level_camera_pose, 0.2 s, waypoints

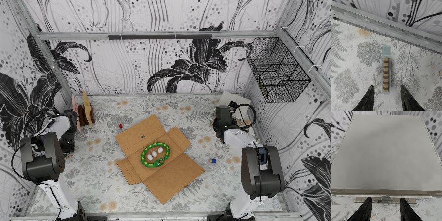R 314 784 575, 40 59 70, 87 -1 -49, 40. L -509 844 422, -46 87 -17, -35 0 94, 39. Camera 910, 0 78 63, 100 0 0
R578696394540559570587499451040 L373711356454587483465500594039

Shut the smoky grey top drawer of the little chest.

R578695394540558571587500451040 L373711356453587483464500593040
